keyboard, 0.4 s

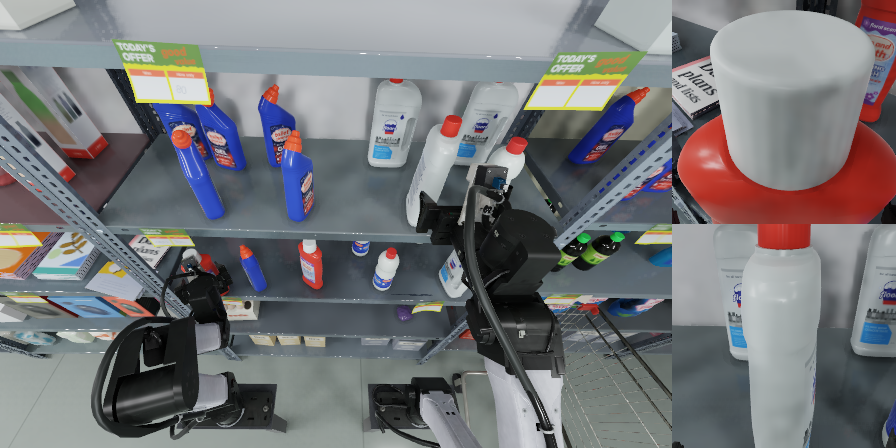R 214 351 351, -2 10 99, 100 0 2, 91. L -380 721 391, -52 29 80, 83 -1 55, 91. Camera 898, 2 78 63, 100 -2 0

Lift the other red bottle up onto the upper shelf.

L> a8 f6 w11 i2 j1
